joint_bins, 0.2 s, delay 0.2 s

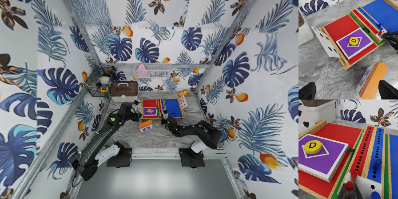R joints 45 90 23 47 20 7, 316 -70 111, 86 38 -33, 40 -91 0, 11. L joints -30 55 62 -49 0 0, 247 161 270, 63 -37 -68, -50 -86 0, 89. Camera -122 62 899, 63 0 -78, 0 -100 1

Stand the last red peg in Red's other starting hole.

129 127 128 127 129 129 53 128 128 128 128 128 128 250
